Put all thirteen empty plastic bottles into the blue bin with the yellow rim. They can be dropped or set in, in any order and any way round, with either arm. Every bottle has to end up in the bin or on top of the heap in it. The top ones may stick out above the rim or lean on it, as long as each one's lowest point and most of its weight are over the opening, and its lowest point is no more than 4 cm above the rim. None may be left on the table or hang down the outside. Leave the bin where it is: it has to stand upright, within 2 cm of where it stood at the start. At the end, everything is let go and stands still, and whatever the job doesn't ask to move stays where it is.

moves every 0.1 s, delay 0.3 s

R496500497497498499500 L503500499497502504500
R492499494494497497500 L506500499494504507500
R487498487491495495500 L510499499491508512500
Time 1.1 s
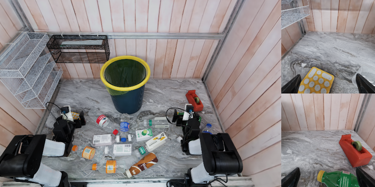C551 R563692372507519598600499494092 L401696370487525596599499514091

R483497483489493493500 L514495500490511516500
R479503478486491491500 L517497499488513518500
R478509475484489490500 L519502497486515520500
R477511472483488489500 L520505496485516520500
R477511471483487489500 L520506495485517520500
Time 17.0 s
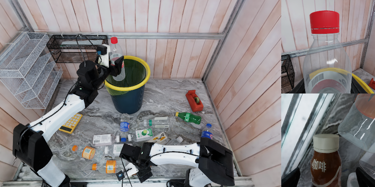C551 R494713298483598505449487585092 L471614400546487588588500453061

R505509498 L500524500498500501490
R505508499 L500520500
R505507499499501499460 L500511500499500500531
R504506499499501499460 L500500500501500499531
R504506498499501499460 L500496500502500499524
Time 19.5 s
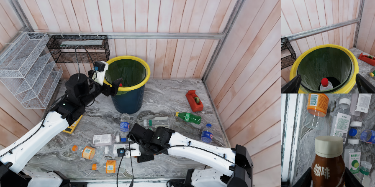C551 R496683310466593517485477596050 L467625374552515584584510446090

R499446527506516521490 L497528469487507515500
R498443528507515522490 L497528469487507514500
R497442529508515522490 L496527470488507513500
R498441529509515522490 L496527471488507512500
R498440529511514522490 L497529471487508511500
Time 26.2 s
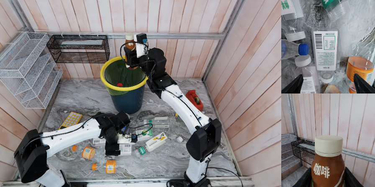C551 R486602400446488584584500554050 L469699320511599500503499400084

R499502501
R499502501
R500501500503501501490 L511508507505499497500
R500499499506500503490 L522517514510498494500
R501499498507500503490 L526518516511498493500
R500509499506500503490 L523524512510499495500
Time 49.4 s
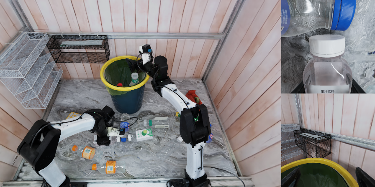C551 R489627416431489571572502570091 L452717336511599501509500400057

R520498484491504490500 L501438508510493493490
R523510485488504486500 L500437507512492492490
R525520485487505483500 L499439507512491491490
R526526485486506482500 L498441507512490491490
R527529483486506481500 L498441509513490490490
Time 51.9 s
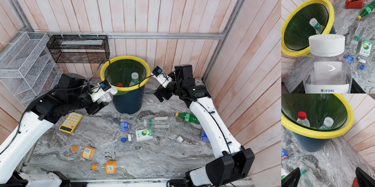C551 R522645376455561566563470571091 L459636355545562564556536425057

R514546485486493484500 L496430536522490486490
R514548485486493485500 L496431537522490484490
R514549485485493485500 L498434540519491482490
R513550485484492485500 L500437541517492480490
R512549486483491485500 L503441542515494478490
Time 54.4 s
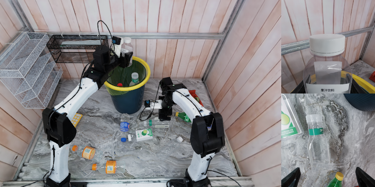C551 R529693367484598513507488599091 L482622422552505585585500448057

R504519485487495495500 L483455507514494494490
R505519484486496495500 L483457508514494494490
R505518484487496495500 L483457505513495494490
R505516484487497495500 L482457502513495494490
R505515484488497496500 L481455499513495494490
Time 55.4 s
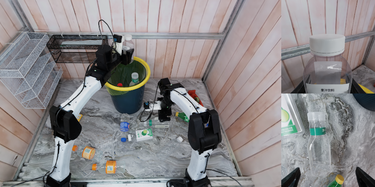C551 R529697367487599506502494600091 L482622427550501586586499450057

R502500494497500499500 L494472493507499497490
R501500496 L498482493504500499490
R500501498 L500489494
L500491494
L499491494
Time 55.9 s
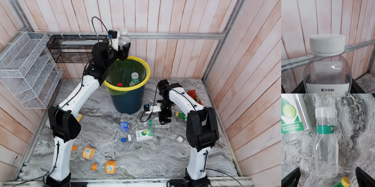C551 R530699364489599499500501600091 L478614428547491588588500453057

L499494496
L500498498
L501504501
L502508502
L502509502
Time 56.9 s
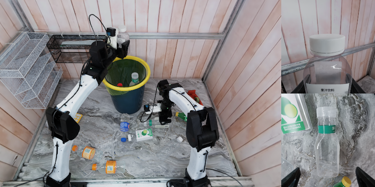C551 R530699363489599499500501600091 L477609427547489588588501453057

L501505502
L501505502
R496512508504499501500 L501505501501500499490
R491523517508498503500 L501504501502500499490
R491534513506498502500 L500506501
R491539508503498501500 L499501499503500498490
R494536501500499500500 L499497497504500498490
R496532497499499500500 L498495496505500497490
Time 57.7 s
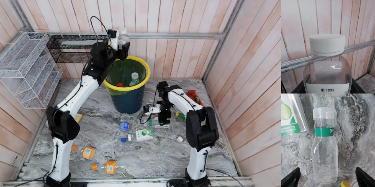C551 R528705365488599502499498600091 L478614428547491588588500453057

R498522497499500500500 L497491494505500497490
R499516498 L497488493506500497490
R499509500500500500500 L497488492505500497490
R499505500 L496490492504500498490
R499503501500500500460 L496487493504500498535
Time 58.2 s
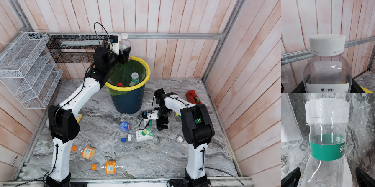C551 R527717363489599499498501600091 L478622429547494588588500453057

R500502500499500500460 L497483493504500497535
R501502500499500500460 L497480493505500497526
R501502500499500500476 L497481493504500497500
R501502500499500500477 L497483494503500498500
R500501500499500500478 L497485494503500498500
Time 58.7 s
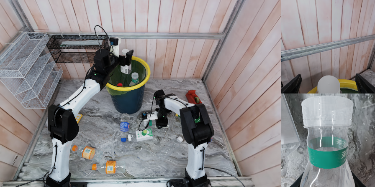C551 R527718363489599499498501600054 L478623429547493588588500453090

R500501500499500500478 L498488495503500498500
R500491499 L495491490
R501480500 L493495486
R502467499502502501490 L490499480497500499500
R503456501505504502490 L489497476494500497500
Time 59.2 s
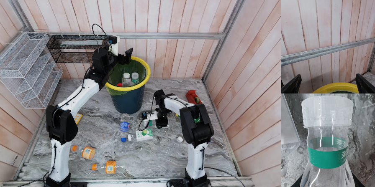C551 R527718363489599498498501600054 L477619426546489588588501453090

R504447498509506503490 L487498471490500495500
R505437498512508504490 L486501469486500494500
R506434497516510505490 L485510468481499494500
R507437495516511505490 L486517468477499493500
R508442492517513506490 L486525467473498493500
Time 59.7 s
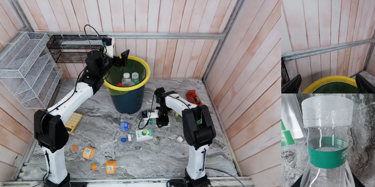C551 R527708362488599501501499600054 L472615415546492588588495453090

R509447490517513507490 L487530466471498493500
R509448490518514508490 L488534465469497493500
R508446493519514510490 L489536464468496493500
R506445496521514511490 L489538464467495493500
R505444498522513513490 L489541463466495493500
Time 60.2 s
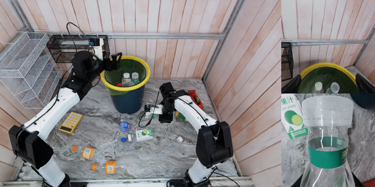C551 R529688358482596520514482597054 L464613399545506589587475458090

R503444499523512514490 L488544463466494494500
R502443501524512515490 L487545463466493495500
R499441504524511516490 L488546463467492495500
R497440506524510517490 L487545463467491495500
R493439511523509517490 L487544463469491496500
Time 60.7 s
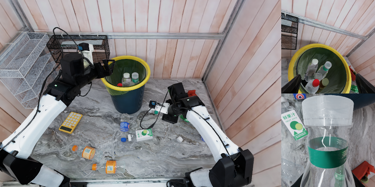C551 R531671354476587543531465589054 L458617384542528586585453474090

R490437513523508518490 L487544462470491496500
R486435518523507518490 L487544463471490497500
R483429521524506519490 L488546463471490497500
R481424524525505519490 L488549464471489498500
R481424526525505519490 L488552465471489499500
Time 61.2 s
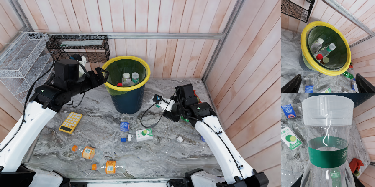C551 R530658355470575559546457578054 L453624369538548579581441497090

R480426528524505519490 L487552465471488500500
R479429529522505518490 L487551465472488500500
R479429529521506518490 L487551465473487501500
R480427528521506519490 L486552465473487502500
R480426528521506519490 L486552466474487503500
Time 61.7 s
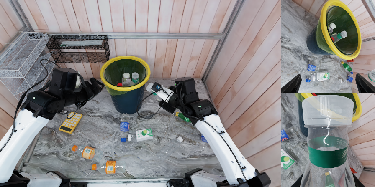C551 R523643363463560571556454569054 L448635356533565568575438523090

R481426527521506520490 L486552467474486503500
R480426527521505520490 L486553467474486504500
R480426526520505521490 L485552467474485505500
R479426526519505521490 L485552467475485506500
R478427526519504522490 L485552467475485506500
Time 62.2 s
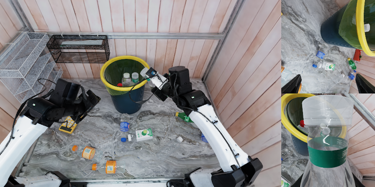C551 R514631373458547578566456561054 L444648345527579555568444547090

R476432527517504522490 L484553467476485507500
R475436527516504523490 L484553467476484508500
R473441528514503524490 L484552467476484510500
R473444527513503524490 L484551467477484510500
R472447527513503525490 L483551468477484511500
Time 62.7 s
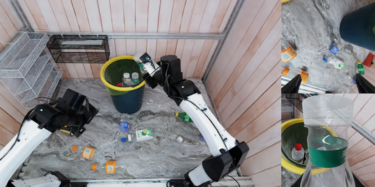C551 R503621385454535582574464557054 L440664335518590541558457569090

R472448526514502526490 L482551468478484512500
R472450525515502527490 L482549469479485513500
R473450525515502528490 L482548469479485514500
R483447515516502523490 L485536476483489513500
R485446512517501523490 L486533479484490513500
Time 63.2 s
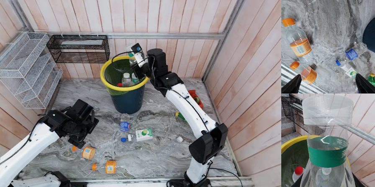C551 R490621398450527582580479555054 L437680327508596525546474585090

R488445509519501523490 L486530480486491512500
R487446510519501523490 L485532478485492513500
R491449506517501519490 L486526480486494512500
R493453504516501518490 L487522481487496512500
R496451502517501517490 L486520482488496512500
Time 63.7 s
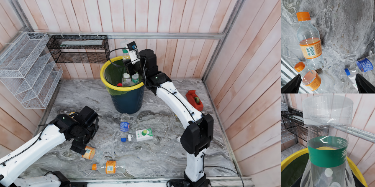C551 R481623407447516584583490554054 L436689323501599516536484592090

R496450501517501517490 L486520481488497512500
R497454501516501515490 L485519480487497512500
R497457500515501514490 L485518481487497512500
R498459500514501513490 L485517481487498512500
R499458499514501513490 L485518480487498512500
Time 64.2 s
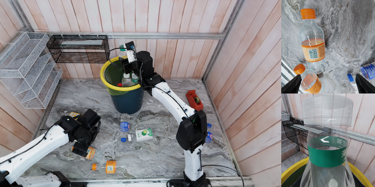C551 R477623410446507584584496554054 L436693322499599514532487594090

R499457498514501513490 L485517480487498512500
R501454496514501512490 L485515481488499512500
R503453494513501511490 L485513482488499511500
R505452493513501511490 L485512482489500511500
R506451493513501510490 L485511481488500511500
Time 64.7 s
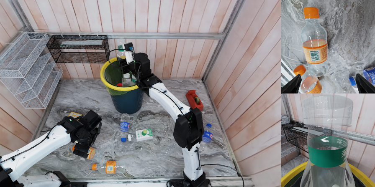C551 R474625413446504584584498555054 L436695321497599512530489595090

R505452493513501510490 L485511481488500511500
R506453493513501510490 L486509482489500510500
R506455493512501509490 L488505484492500508500
R505460493510501508490 L490502487494500506500
R505466493509501506490 L493500491496500504500
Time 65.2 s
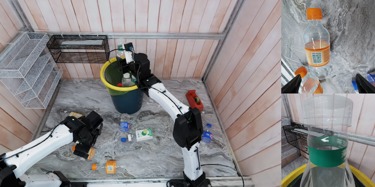C551 R474623413446500584584499554054 L434698320493599507530495595090

R504475493506501504490 L495500495497500502500
R503484494504500502490 L498500497
R503489495
R503492496
R502497498
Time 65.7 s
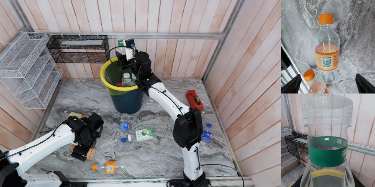C551 R475615413447490584584500554054 L432698317487599502530501595090

hold
R499506501
R499507502
R499507502
R499507502
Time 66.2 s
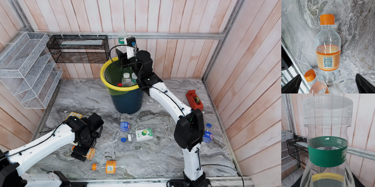C551 R476612411447487584584500554054 L432698316487599502530502595090

R499507501
R499507501
R499507502
R499506502
R499507502500500500490 L506511510505499496500
R499507502501500501490 L511522520509499493500
R499506501 L511522519508499494500
R499504501503500502490 L506526514506499496500
R499503501504500502490 L501530508503499498500
R499508502503500502490 L494534499500499500500
R499511502 L492532496498499501500
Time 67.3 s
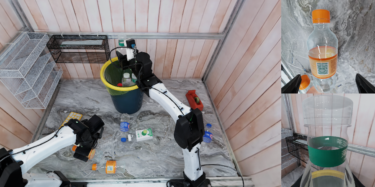C551 R475615412447489584584500554054 L433705319491599507530496595090

R499512502 L495522498499499501500
R499512502 L497516499499499500500
R500513502501500501490 L499509501
R499515502500500500490 L499505501
R499510501500500500539 L500502501500500500460
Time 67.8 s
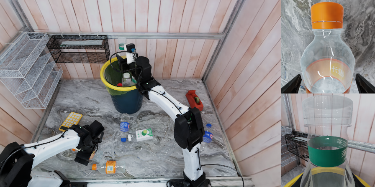C551 R475622412447489584584500554054 L430716317487599502528501596090

R499504501501500501539 L500502500500500500460
R500499501502500501528 L500502500500500500460
L500501500500500500474
L500501500500500500475
L500501500500500500475
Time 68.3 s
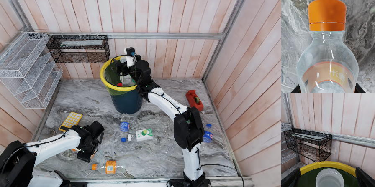C551 R475625412447490584584500554091 L430717317487599502528501596057

R499502501 L500501500500500500475
R503502495 L500491500
R507501489 L500480500
R513498478 L501469503502502499490
R519485469 L502459507504504498490
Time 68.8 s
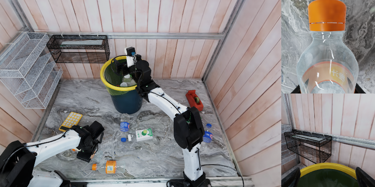C551 R475625412447489584584500554091 L430717317487599502528501596057

R522470464501500502500 L502455509507507497490
R523464465499500502500 L501456509507510497490
R522471467493501502500 L500456510509513498490
R521488469486501501500 L501456512510515499490
R520506471480501501500 L502455515513517499490
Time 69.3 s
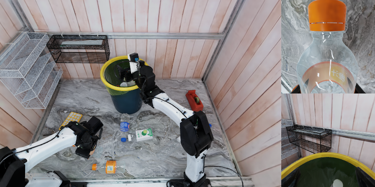C551 R481625402447492584584500554091 L432705320492599509533494594057

R520517473476501501500 L503454517514517500490
R521523473473502502500 L503454518516518500490
R522524472473503502500 L503453520517517500490
R523525471472505503500 L503453521517517501490
R524527470472506503500 L504452522518516501490
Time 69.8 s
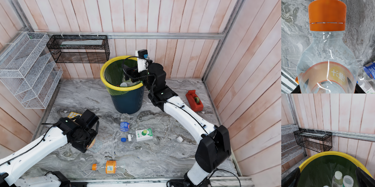C551 R489619390446502584584511553091 L434691326499597523550481585057

R524529470472506503500 L505452523519516502490
R523531469473506503500 L505452524519515502490
R522533469473507503500 L505451525520514502490
R522533470474507502500 L505449527520513502490
R522533470475508502500 L506449528521513503490
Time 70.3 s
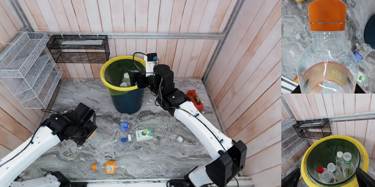C551 R497623378449522583585529544091 L436677332505593537566469569057

R522533470475508502500 L506448530521512503490
R522533469476509501500 L506449531521511504490
R521532469476509501500 L507449532521510505490
R521533469477509500500 L506448533523510505490
R521534470477509500500 L506446533524509505490
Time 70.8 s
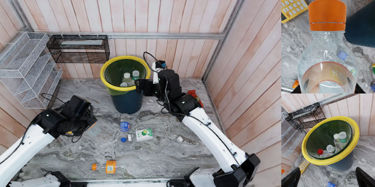C551 R504630368454540579586542529091 L439663339509585551577461551057

R522535470477510499500 L505444532525509505490
R521535470477510499500 L505442533526508505490
R521535470478511498500 L504440533528507504490
R522535470478511498500 L503438533530506504490
R522535470479511498500 L502434533532504503490
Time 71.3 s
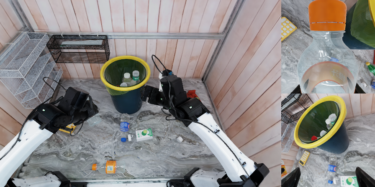C551 R511638357459556572586549511091 L441651348511575565586460532057

R522535471479512497500 L501430533534503501490
R522536471479512497500 L500425534536502499490
R522536472480512496500 L499421533537502498490
R522537472480512496500 L500420532538502496490
R522536472480513495500 L501421531539502495490
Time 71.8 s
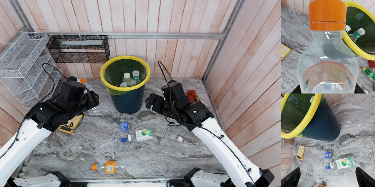C551 R517647348466570562586550490091 L443639358513558580591460514057

R521537473480513495500 L503424532536502497490
R521538473480514494500 L506425532534503498490
R521538473481514494500 L509425532532503499490
R521538473481514493500 L512428534530503500490
R522538473482514493500 L514427534529503501490
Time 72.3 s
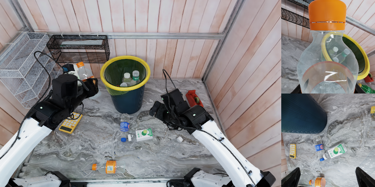C551 R522659340474582551584545470091 L443624370515532593591460500057

R522538474482514492500 L513428533528502502490
R521538474482514491500 L514435533527500504490
R521537475482515491500 L514441533526498505490
R520539475482515490500 L515449533526496506490
R521541476482515489500 L513453534525494507490
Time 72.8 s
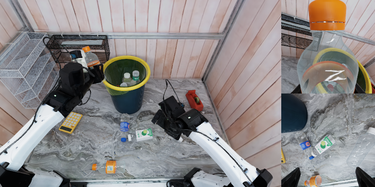C551 R526672333483591538580535450091 L449616386515517597594469491057

R521542476482515488500 L512457532525493508490
R521541477482515488500 L513458530524493508490
R519537479484514488500 L512460525523494507490
R517531481486512488500 L511460519521496505490
R516526483488510489500 L508459513519497503490
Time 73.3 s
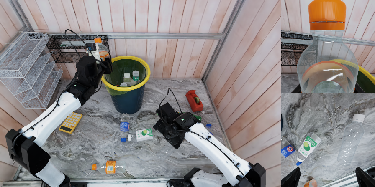C551 R530685327494597523572521434091 L456618404509507599599487492057

R515517486491507490500 L505455504518498500490
R515514487492506491500 L505455502517499499490
R514513487492505491500 L505457500516500498490
R515514486491505490500 L506460501515500498490
R515514486491505490500 L506464501513501498490
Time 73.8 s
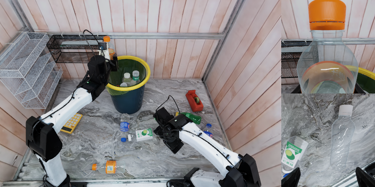C551 R532693324500599515566512425091 L459621413506502600600499494057

R515512486492504490500 L506464501513501497490
R515511486492504491500 L505463500513501497490
R515511486492503491500 L505462499513501497490
R515511485491503490500 L505462499513501497490
R515510486492503490500 L504461498513501496490
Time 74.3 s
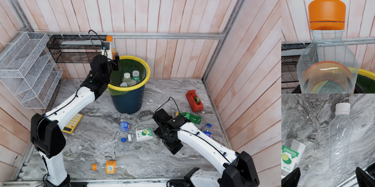C551 R532696324502599514563509423091 L461623416506500600600504494057

R514508486492502491500 L503460496513501495490
R514506487493502491500 L502459494513501494490
R514506487493501491500 L502458493513501494490
R514506487493501491500 L502457493513501494490
R515506487493501491500 L502462494512501494490
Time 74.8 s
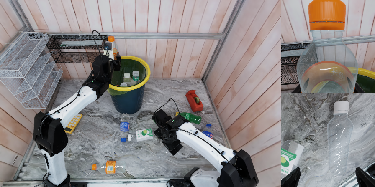C551 R532697324503599512562508422091 L462624418506501600600506494057

R514505487493501492500 L502472494509501496490
R512503488494501494500 L502484496506501497490
R508501491495501496500 L501492497503501499490
R505500494497500498500 L499495498
R503500497 L499498498
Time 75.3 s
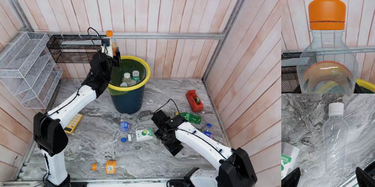C551 R535698322508599509561502421091 L462614417506490599600502494057

hold
hold
hold
hold
R494510510505499503500 L499501499500500499490
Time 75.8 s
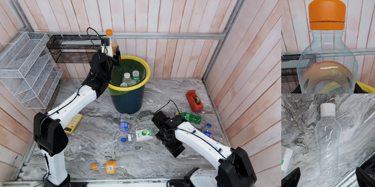C551 R536699320511599506561498421091 L462613417506488599600501494057

R488520520509498506500 L499502500501500499490
R487520522509498506500 L499502500
R491524519507499505500 L499505501
R497527514504500503500 L499506502
R500524509503500502500 L499506502
R501521506501500501500 L499507502
R500517505501499501500 L499508503
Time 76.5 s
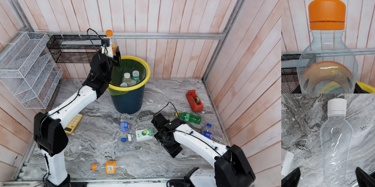C551 R535708322508599509561503421091 L462615417506488599600501494057

R502517502500500500500 L499509503
R501512502 L499507503
R500510503500500500500 L499510503
R501508503 L499512503
R501508502499500500500 L499512503
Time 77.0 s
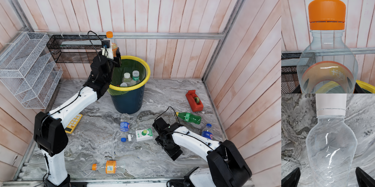C551 R537715321510599507561499421091 L463616417506487599600501494057

R501505502 L499511503
R499503503 L498510503
R499502503 L498513503499500500490
R499502503 L498514504
R499502503 L498511503
